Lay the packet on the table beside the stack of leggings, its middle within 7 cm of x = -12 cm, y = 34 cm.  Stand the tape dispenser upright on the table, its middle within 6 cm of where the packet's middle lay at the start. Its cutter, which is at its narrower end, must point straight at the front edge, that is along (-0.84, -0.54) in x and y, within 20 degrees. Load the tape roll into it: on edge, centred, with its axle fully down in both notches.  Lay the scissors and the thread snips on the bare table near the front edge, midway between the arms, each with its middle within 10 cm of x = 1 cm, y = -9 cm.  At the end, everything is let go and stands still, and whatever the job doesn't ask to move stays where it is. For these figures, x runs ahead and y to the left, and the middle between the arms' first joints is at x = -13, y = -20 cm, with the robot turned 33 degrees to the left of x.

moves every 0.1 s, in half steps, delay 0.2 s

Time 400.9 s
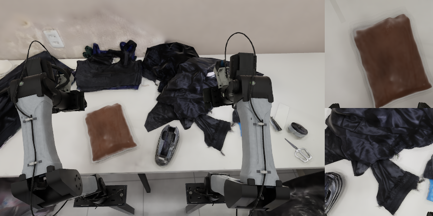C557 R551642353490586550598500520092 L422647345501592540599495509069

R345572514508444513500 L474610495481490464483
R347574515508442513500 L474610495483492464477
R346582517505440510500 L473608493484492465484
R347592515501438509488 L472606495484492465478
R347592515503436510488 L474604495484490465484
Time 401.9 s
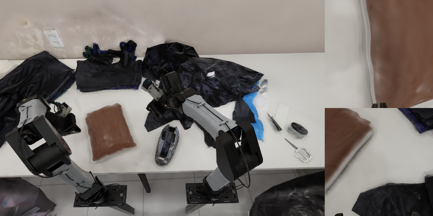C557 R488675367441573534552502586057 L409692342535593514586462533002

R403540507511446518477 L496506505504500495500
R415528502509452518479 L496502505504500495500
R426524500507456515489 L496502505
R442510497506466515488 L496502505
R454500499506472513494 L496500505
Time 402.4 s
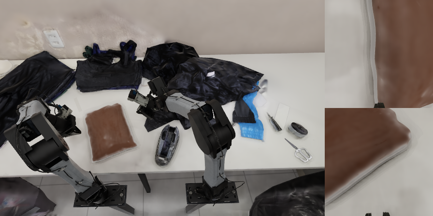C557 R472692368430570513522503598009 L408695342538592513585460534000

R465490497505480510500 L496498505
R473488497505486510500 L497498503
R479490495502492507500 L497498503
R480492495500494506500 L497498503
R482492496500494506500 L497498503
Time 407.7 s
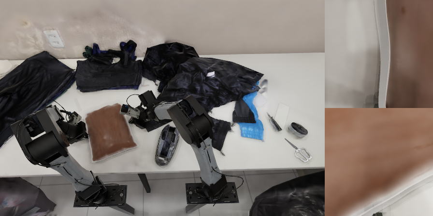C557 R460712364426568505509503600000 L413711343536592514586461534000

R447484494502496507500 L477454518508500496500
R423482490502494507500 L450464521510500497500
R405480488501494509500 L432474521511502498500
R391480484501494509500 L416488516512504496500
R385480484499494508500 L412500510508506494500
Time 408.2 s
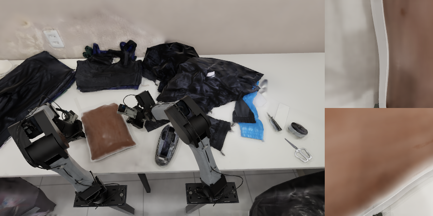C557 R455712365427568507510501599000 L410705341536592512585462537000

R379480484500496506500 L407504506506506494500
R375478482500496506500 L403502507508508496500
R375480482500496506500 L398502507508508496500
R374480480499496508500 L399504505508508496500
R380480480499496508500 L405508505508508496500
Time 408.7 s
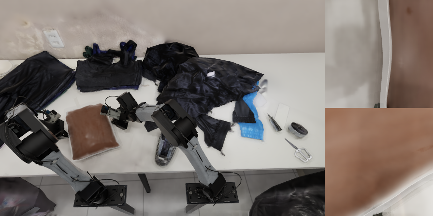C557 R434712363427568506509501600000 L388703341536592514584461538000

R386478480499498508500 L412508504508508496500
R398480482499498508500 L423516503506508496500
R408480483499498508500 L431524504506508496500
R427480484500496506500 L450538504506508494500
R442482484502496507500 L465546503504506493500
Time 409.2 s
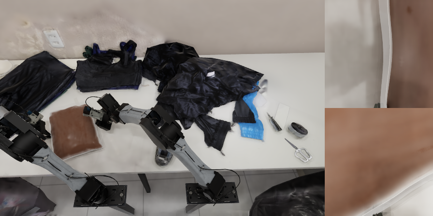C557 R417712362427568506509501600000 L370704340536592515584461537000

R458482486501496509500 L482544504504506493500
R471482486501496509500 L488538504504504495500
R484480490502496507500 L482526504506504496500
R496478494502494507500 L473518499506502496500
R507468498502494507500 L465510497506502496500
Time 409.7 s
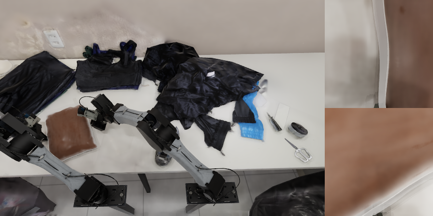C557 R411712362427568506510501599000 L365709339537592514585460535000

R520460503502494507500 L461502491504502495500
R525452507501496504500 L459500490
R522446510502496505500 L463504490
R514446515504498508500 L474510491
R507446515506498508500 L481516494
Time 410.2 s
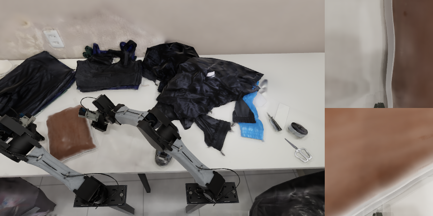C557 R413712360427568504508503600000 L360707338538591515585459534000

R503446516506498508500 L487520494
R501446515506498508500 L489522494
R501446515506498508500 L489522494
R501446515508500509500 L491520495
R497448514508500509500 L494510498
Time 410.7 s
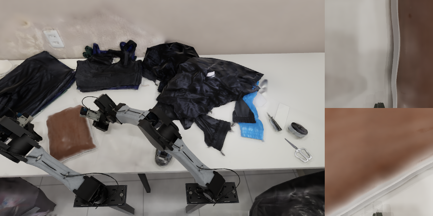C557 R415712360428569503507504600000 L358707338538591515585459533000

R497456509506500508500
R494474504504498506500 L499496502
R496492501
hold
hold
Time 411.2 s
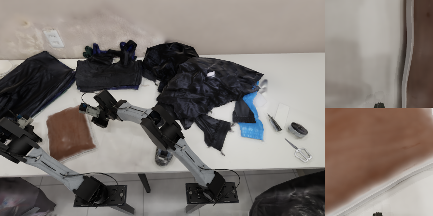C557 R415705362425566504507501600000 L357709337539591515584458533000

hold
R499504502
R499504502
R499504502
R499504502
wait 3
R515490501 L502480501500500506500
R528476499500502500500 L504460501502500511500
R567440496 L514412503502500526500
R598400491 L518362508502500543500
R624374496504506501500 L559360525501506545500
R640374497505512498500 L604386542499514540500
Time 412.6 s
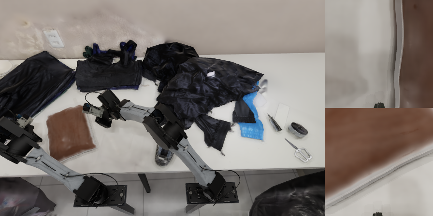C557 R422704362427568504508502600000 L359704336536592516586461533000

R652404495503520491500 L642434549493520525500
R658432495501524484500 L651464548490518518500
R665446500503528478500 L648470542490516518500
R668448505504532476500 L645464539491514520500
R670446510507534475500 L647460534495514520514
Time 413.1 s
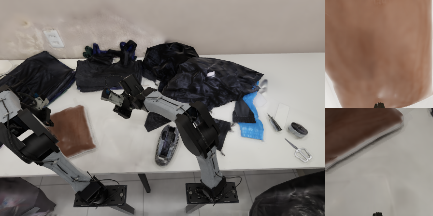C557 R451679362429569513519501598000 L384684347519597513596479518000

R670446510507534475500 L648462525497512520507
R673454508507534475514 L649468511498510518507
R675462507505534474505 L650472501500510517500
R678470504502532471500 L651476486503508516514
R680476500500532470500 L649478477506508515511
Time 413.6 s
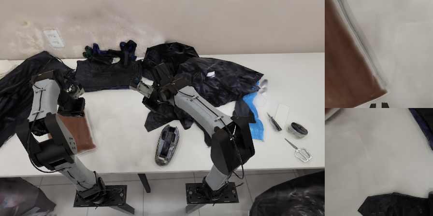C557 R490663365446578531543495590007 L422677354512599507599488498010

R678482500499530472506 L648480468508506513519
R677480502500528475506 L645484461509506511514
R678484500498526474507 L641488451511504510522
R676488499498524474506 L639492446512502508516
R675498496496522475506 L637492441514500507523
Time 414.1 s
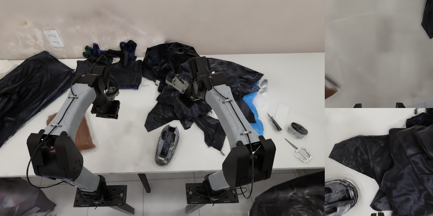C557 R525660365465587536562492578004 L454673348509599508598493482037

R674506492493520477505 L635492440514498507516
R673516490489518477507 L632494442517496506522
R668532490484516478505 L629492449520496505516
R666550489479514480508 L612492464518492504517
R665558487479514482507 L598490481518488504510
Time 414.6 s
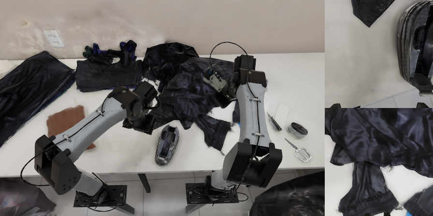C557 R563659364484591538576486564014 L486672333508599513594496467075

R664562484478514484509 L569490496516486501508
R664564484478514484506 L547488504516486501500
R665566489478514484509 L523488512515488501500
R666566489478514484507 L512488515513490500500
R665566489476516483509 L506492515511492499500
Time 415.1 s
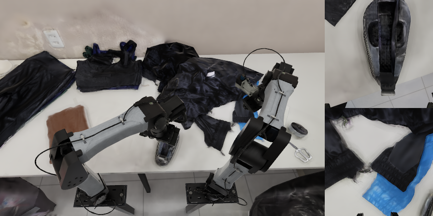C557 R598670362497596529584486552028 L503672326506598517595500467091

R663566486475516485506 L506492515511494499500
R642558487477514486507 L506492513511496499500
R622554485479514488500 L506492513510498501500
R582540484482510492500 L505492510508498501500
R553532482483506494500 L504494508506498500500
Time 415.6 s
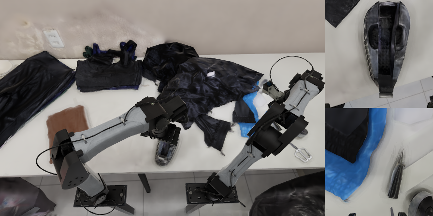C557 R632681361509598519589484542041 L503671327506598519595500470091

R524522485486502497500 L502498505
R510518489487500500500
R503518491489500501500
R501520490489500501500
R501522490490502503500
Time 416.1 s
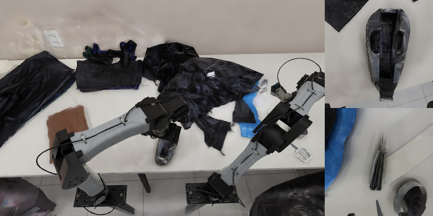C557 R640684361513598515590482540042 L503671328505597523596502471091

R501522490490502503500
R501518492491500501500
R500510494
hold
hold
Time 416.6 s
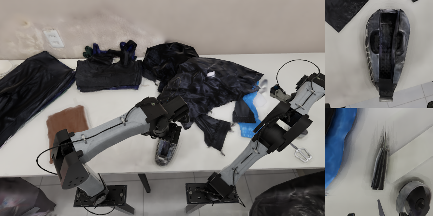C557 R641686359513599511590484540042 L504671328505597523596502471091

hold
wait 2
R503512503499502504500 L498512495497502501500
R507524504498504506500 L495524490
R518554508492508512500 L494556481496502505500
R522576510487514519500 L487588470493502508500
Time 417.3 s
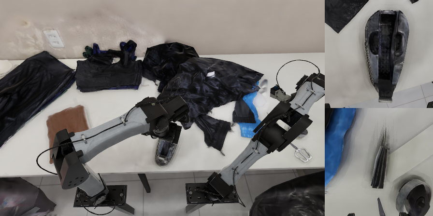C557 R641687359513599509590485540042 L504670329506597524596501471091

R521584505487518519500 L483606464492500510500
R517582500488518517500 L484608467495498509500
R511560499494516511500 L486598478496498507500
R509544503499512504500 L485590488496496507500
R507532504502508501500 L483576500496496507500
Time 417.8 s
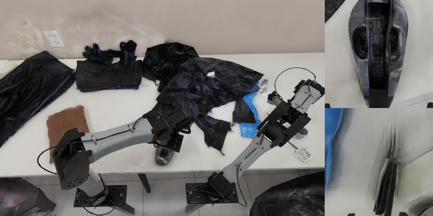C557 R643703359500600498593501536042 L507686325508597524595500469091

R507532504503506499500 L481566506495498509500
R502532501 L482558511495498509500
R499530497501506503500 L479556512495498509500
R499524497 L476556513495500509500
R497518497499506502500 L475556512495500509500
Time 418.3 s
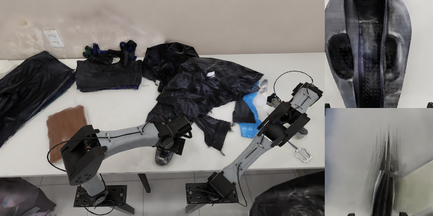C557 R645708360501600499594500534042 L510698328509597524595499470091

R499510497 L476552509495502509500
R501508498 L475556511495502509500
R501508498 L476558513495502509500
R501508498 L476560513495502509500
R501508498 L476560513495502509500
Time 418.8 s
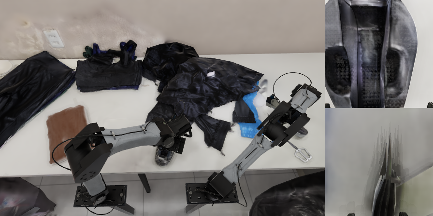C557 R645709360500600498594500534042 L511699329509596525596499470091

R499508497 L476560513494502511500
R499506497 L476560513494502511500
L476560513495502509500
L476560513495502509500
L476560513494502511500
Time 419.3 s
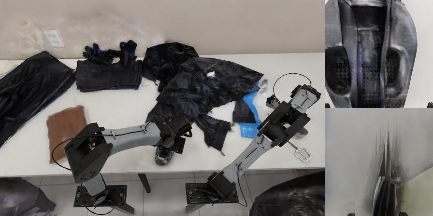C557 R645710360500600498595501532042 L511699329509596525596499470091

L476560513494502511500
L476560513495502509500
L476560513495502509500
L476560513494502511500
L476560513494502511500
L476560513495502509500
L476560513495502509500
L500500500500500500500
hold
L497494497
L496494499
L496496501
L496496501
L496496501
L496496501
L496496501
L496492501
L497488501
L496480499
L496472499
L489474501
L486476504500500500500
L481484500499502504500
L480492502
